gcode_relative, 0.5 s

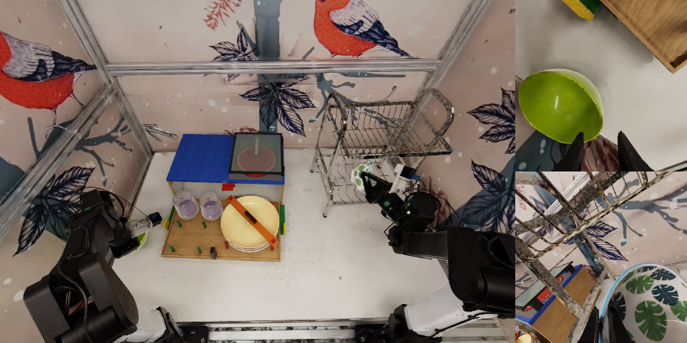R 422 -294 206, 92 39 5, 36 -78 -51, 7. L 249 464 96, 17 13 -98, -79 -58 -21, 31. Camera -48 61 797, 64 0 -77, -1 -100 -1

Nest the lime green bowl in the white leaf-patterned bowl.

T1 G91 G1 X0.0 Y-0.4 Z-0.1 A0.0 B0.0 C0.0 S0.0
T2 G91 G1 X2.1 Y3.4 Z-22.0 A0.1 B0.4 C-0.4 S30.3
